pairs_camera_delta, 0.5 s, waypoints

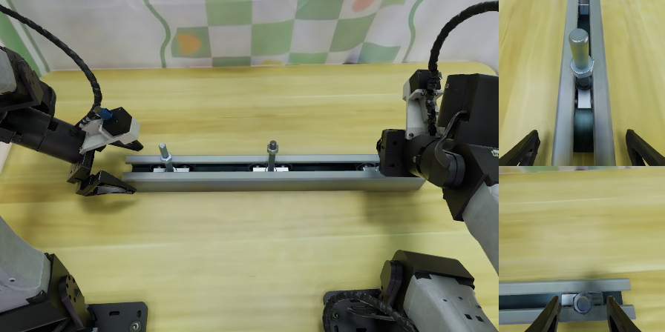R 237 -31 568, 1 -18 98, 100 2 0, 46. L -203 2 607, 73 35 59, 3 84 -54, 86. Camera 554, 2 -55 -84

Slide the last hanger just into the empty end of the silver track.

R: position x=+50 y=-50 z=-68 rotation rx=+0.2 ry=+0.4 rz=+0.2 grip=+10 | L: position x=-18 y=-36 z=-57 rotation rx=-0.3 ry=-4.1 rz=-2.9 grip=-1
